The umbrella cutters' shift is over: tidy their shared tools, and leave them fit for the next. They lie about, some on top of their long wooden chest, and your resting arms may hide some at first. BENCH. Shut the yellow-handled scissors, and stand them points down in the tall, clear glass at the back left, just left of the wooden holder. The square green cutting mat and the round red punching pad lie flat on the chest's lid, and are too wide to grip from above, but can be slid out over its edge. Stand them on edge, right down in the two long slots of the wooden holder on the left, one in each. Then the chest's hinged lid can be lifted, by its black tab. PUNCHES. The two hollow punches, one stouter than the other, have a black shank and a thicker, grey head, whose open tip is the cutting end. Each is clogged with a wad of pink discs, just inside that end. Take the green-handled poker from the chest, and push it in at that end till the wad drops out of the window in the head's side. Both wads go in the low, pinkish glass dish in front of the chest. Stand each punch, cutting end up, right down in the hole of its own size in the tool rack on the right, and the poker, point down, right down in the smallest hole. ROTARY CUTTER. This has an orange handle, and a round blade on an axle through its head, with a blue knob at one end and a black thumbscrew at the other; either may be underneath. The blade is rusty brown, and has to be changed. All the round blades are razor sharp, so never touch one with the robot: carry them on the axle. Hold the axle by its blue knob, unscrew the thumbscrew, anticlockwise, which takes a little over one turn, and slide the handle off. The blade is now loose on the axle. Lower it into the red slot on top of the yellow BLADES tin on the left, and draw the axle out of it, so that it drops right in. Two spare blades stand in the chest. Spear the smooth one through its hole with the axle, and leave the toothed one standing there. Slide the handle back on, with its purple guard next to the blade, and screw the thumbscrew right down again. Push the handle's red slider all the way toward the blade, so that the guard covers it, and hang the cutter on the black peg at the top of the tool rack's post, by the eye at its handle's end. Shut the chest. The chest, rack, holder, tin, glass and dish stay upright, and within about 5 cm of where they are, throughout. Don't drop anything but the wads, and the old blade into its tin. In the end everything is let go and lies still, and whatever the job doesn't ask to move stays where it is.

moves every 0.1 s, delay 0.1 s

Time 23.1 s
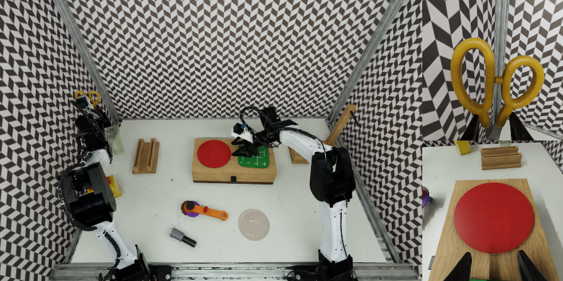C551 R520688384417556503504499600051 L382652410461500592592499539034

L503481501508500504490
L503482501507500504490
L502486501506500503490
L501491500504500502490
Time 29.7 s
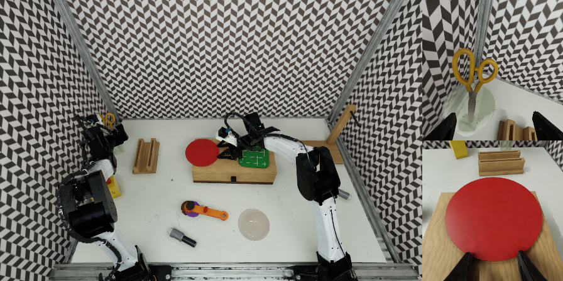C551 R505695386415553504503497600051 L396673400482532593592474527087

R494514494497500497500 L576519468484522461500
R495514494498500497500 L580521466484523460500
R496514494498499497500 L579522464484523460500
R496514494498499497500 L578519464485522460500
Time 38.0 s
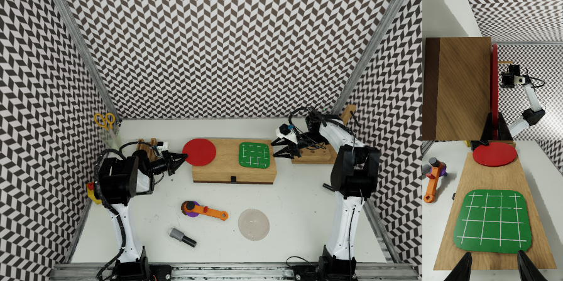C551 R561688382415552503503500600051 L474695381590505544505400502005

L489496503493494502496
L482491507493488505496
L474488512493482508496
L464483514494476513496
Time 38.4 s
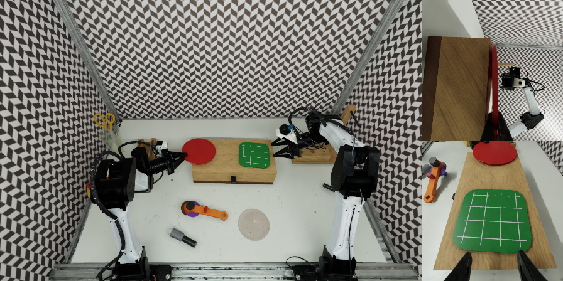C551 R562688382415552503503500600051 L472692382586511549508401509005

L458479513495473518496
L455478510498474524496
L453480508500476529496
L449485512502480534496
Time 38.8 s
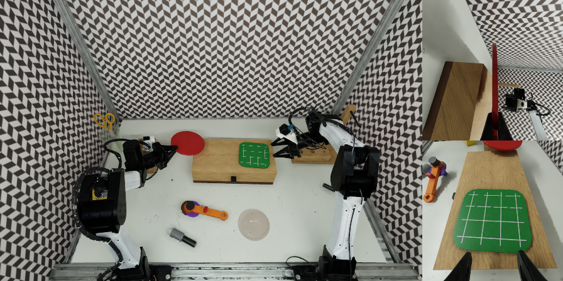C551 R562688382415553503503500600051 L461684385568527568524404515005

L447488515503484538496
L445493517502490542496
L445496516500495544496
L446496511498500545496
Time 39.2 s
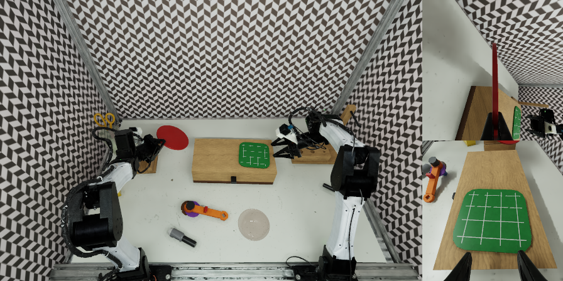C551 R562688382415553503503500600051 L449680390548545576551416518005

L446498507496503545496
L448503500492506544496
L449507494489508543496
L451503489487509541496
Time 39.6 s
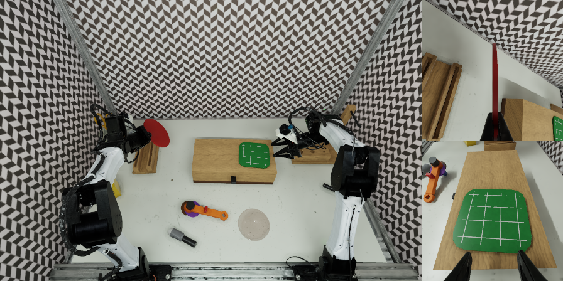C551 R562688382415553503503500600051 L435676393527562574582445517005

L452497487487511539496
L456492488488511534496
L460490489489510530496
L467492491492508524496
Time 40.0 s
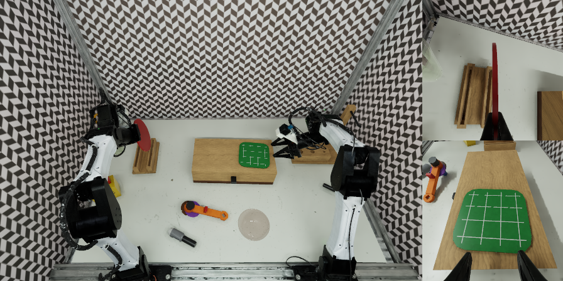C551 R562688382415553503503500600051 L421672391506577564598483511005

L472494493494506519496
L478499497496504513496
L482501502499502509496
L486507504500501505496
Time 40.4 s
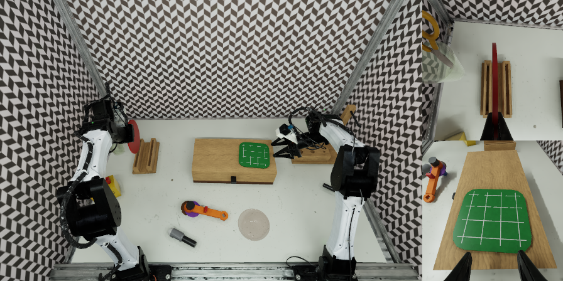C551 R562688382415553503503500600051 L417671388499581559600497505005

L489511504501500503496
L491515503
L492518503500498501496
L492514503
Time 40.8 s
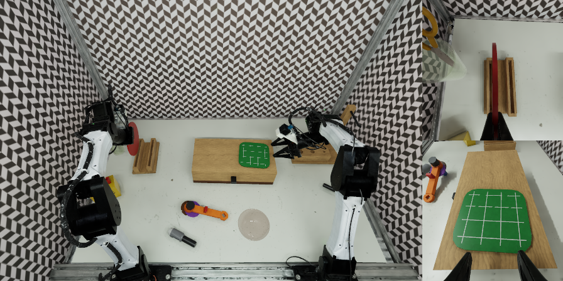C551 R562688382415553503503500600051 L416676387499583556600499503005

L492508506502498501496
L492505507503498501496
L492503506503498501496
L492503506503498501496
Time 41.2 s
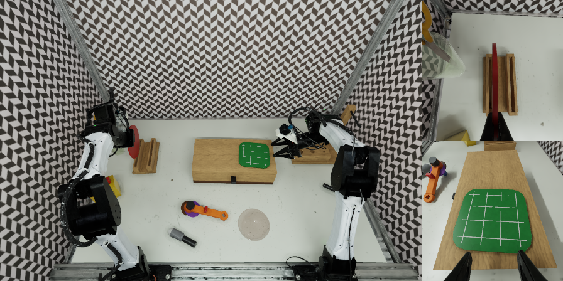C551 R562688382415553503503500600051 L416677387499583556600499503005

L492503506
L492502506
L492502506503499501496
L493502505
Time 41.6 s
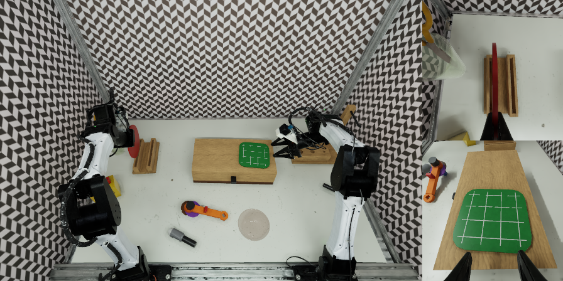C551 R562688382415553503503500600051 L415677388498582557600500504005

L495502503
L498501502
hold
hold
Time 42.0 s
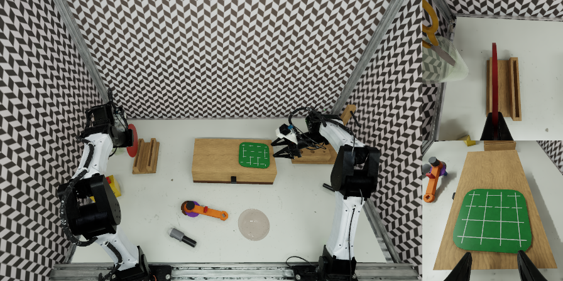C551 R562688382415553503503500600051 L414677388497581559600500505005

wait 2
L500501500
L500502501
L500504501
L500506501
L500507501
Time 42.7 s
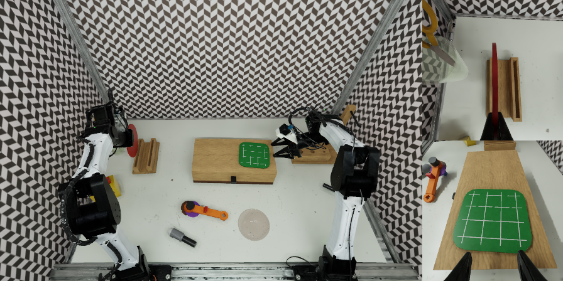C551 R562688382415553503503500600051 L414678389497581558600500504005

L500507501
L500506502
L499505502
L500505502
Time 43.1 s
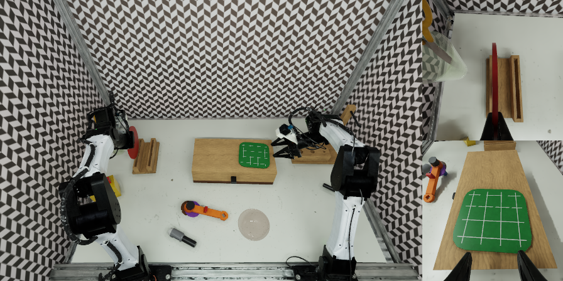C551 R562688382415553503503500600051 L414681388497582558600500504005

L500506501
L500504501
L500504500
L500503500
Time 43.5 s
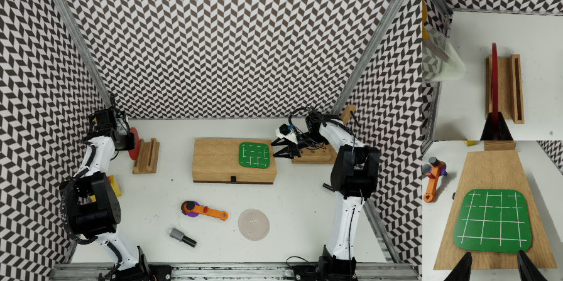C551 R562688382415553503503500600051 L414683388498582558600500504005

L500502500
hold
L500498501
L499496502
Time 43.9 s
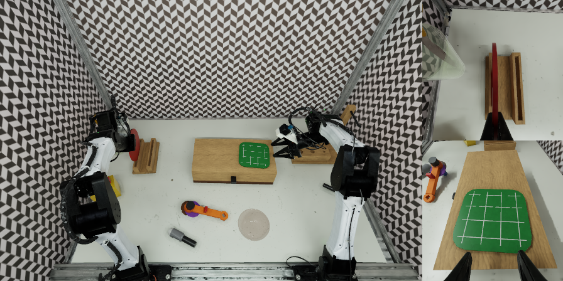C551 R562688382415553503503500600051 L414684388498582558600500504005

L500497501
L500497501
L500497501
L500497500
L500497500
L500498500
L500498500
L500498500
L500498500
L500498500
L500498500
L499498502
L499499504502499500496
L499503503
L499507503
L499512502
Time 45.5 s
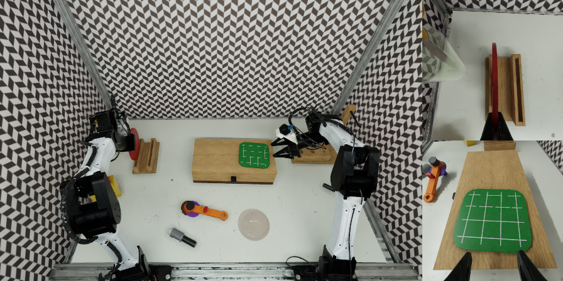C551 R562688382415553503503500600051 L414685389497581559600500504005

L499514500500500500496
L500513500
L500512499498500500496
L500509500
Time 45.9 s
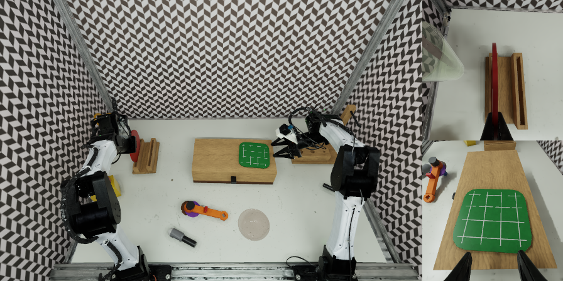C551 R562688382415553503503500600051 L414687389497581559600500504005

L500508500
L500508499
L500508499
L500508500
L500508499
L500507499
L500505499
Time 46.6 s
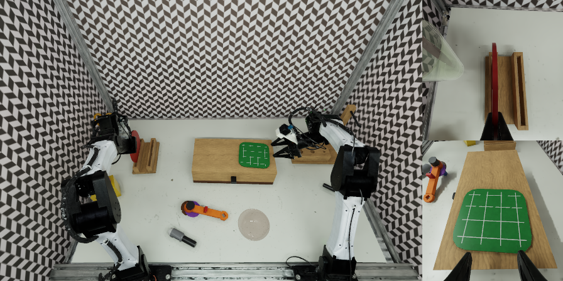C551 R562688382415553503503500600051 L414688389497581559600500504005

L500503499
hold
hold
R501505503502500500500 L500501500500500500521
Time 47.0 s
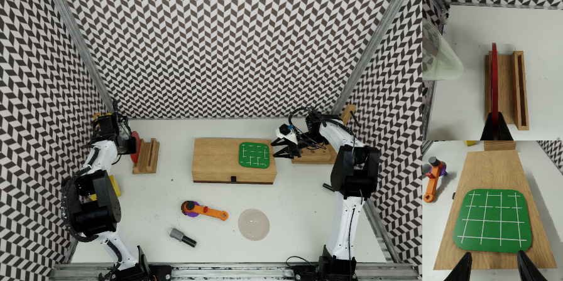C551 R562688382415553503503500600051 L414689389498581558600500504005

R502509506505500500500 L500501500500500500521
R502516505504500500500 L500502498499500500517
R502521503 L502504496
R502521503 L503501490497500498500
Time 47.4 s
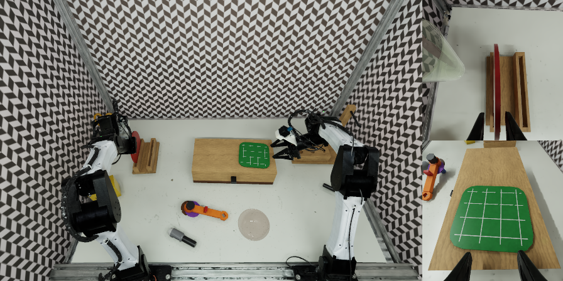C551 R562691382415553503503499600051 L413689389496581559600501505024

R502521503501500500500 L504498486496501498500
R502518503 L507489478495502497500
R502518502 L508480471495503497500
R502517502 L504469468494504496500
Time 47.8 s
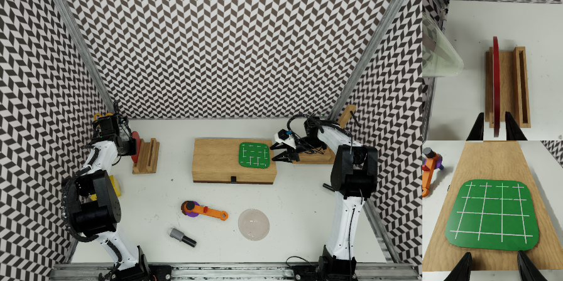C551 R562694382415552504503498600051 L414690386497583556600501504024

R502515504 L500462468493505495500
R498515505 L486452482494504493500
R495515506 L476443495497504492500
R490515508500501499500 L476440511504504489500
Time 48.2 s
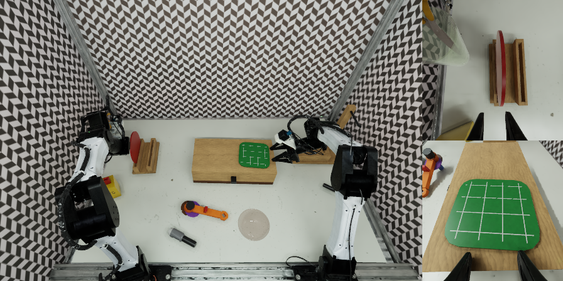C551 R562695382414552505504497600051 L408675382499584554600500503024

R486515509 L483448520507504485500
R475514507 L518472510507507476500
R467514505 L547487501508510468500
R462514503500500497500 L571500489509512461500
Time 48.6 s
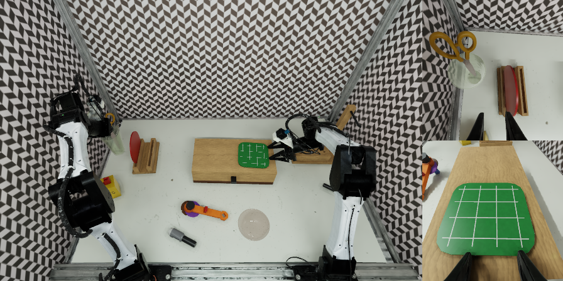C551 R558695384413550506506498600051 L402663389507579561599490501024

R459514503499500496500 L579497486512511458500
R460513504499500496500 L579484488516510459500
R461513505499501496500 L580474492520510460500
R462513504499501496500 L576474493520510462500
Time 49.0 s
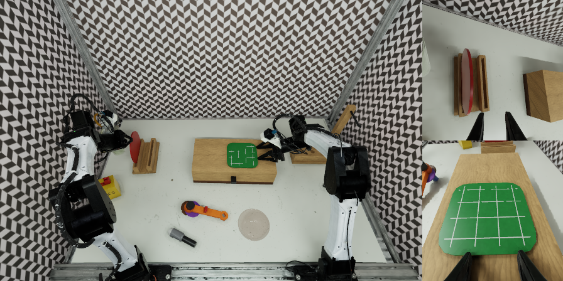C551 R544695384413549505504499600051 L424673383543565563587450492024

R462513503500501496500 L572479490517510463500
R461513503500501496500 L563479491515510467500
R461513503500501497500 L557477491515509470500
R461513503499502496500 L551474490513510472500
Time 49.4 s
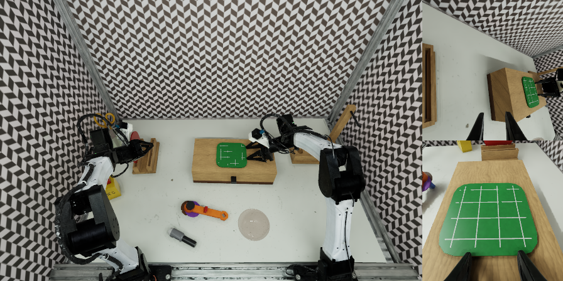C551 R533695383413550504504499600051 L443677379563542565566426484024

R461513503499502497500 L548474487511510473500
R461513503499502497500 L541480488506512473500
R462513504499502497500 L536488488500513472500
R462513505499502498500 L529503492493514472500
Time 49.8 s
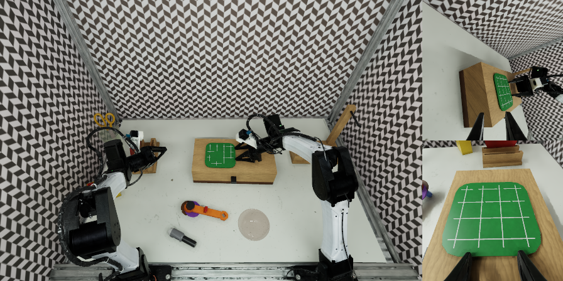C551 R523695382414551503503499600051 L454678376574525562547414478024

R462513507 L525520494486514472500
R462513509 L521524493484513475500
R462513508500501499500 L519520492486512479500
R466513507 L516510492490510484500
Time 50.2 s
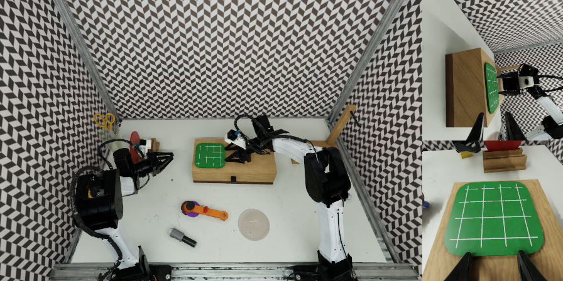C551 R511695382414551503503500600051 L461690375584512553518402493024

R470513506500500499500 L514507493493509487500
R477513506 L511505492494508490500
R482513506 L510505493495507493500
R488513506 L508500493497506495500
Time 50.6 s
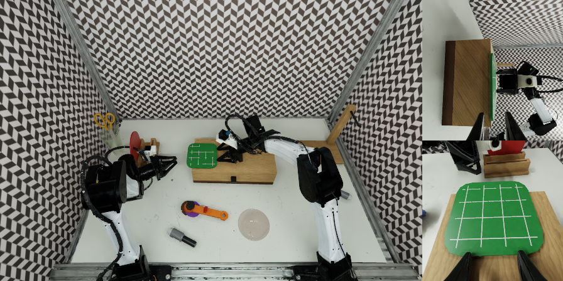C551 R505695382414551502503501600051 L463695375587507549508400500024

R491513506 L507497494499506497500
R492513506 L506497494499505498500
R492513505 L506498494499505499500
R492513505 L506499495499504499500
